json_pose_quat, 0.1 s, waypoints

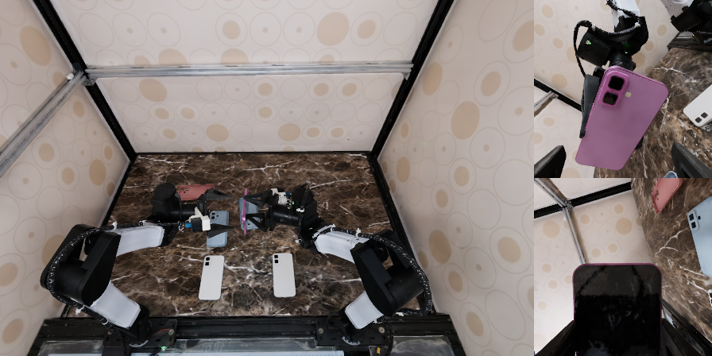R 311 -7 208, 33 93 -13, -30 -3 -95, 71. L 284 51 219, -1 -100 -3, -62 3 -78, 94. Camera -133 -62 885, 64 0 -77, -1 -100 0
{"right": {"position": [0.311, -0.007, 0.208], "rotation": [0.658, -0.716, 0.230, -0.020], "gripper": 0.071}, "left": {"position": [0.284, 0.051, 0.219], "rotation": [0.233, 0.232, -0.677, 0.658], "gripper": 0.094}}

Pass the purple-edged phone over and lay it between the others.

{"right": {"position": [0.310, -0.008, 0.203], "rotation": [0.655, -0.717, 0.236, -0.016], "gripper": 0.060}, "left": {"position": [0.258, 0.051, 0.218], "rotation": [0.162, 0.058, -0.712, 0.681], "gripper": 0.095}}
